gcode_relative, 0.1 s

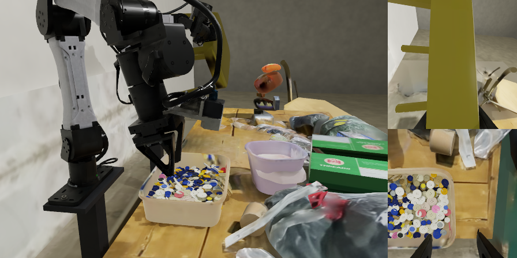R 249 -459 467, 29 3 -96, -4 -100 -4, 50. L 217 536 683, 20 96 -18, 97 -18 14, 46. Camera 358 -947 668, -14 95 -27, 99 14 0

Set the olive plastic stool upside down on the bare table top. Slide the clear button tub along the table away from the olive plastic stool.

T1 G91 G1 X0.0 Y0.0 Z0.0 A0.0 B0.0 C0.0 S50.7
T2 G91 G1 X0.0 Y0.4 Z-1.1 A-0.1 B0.1 C0.2 S1.0
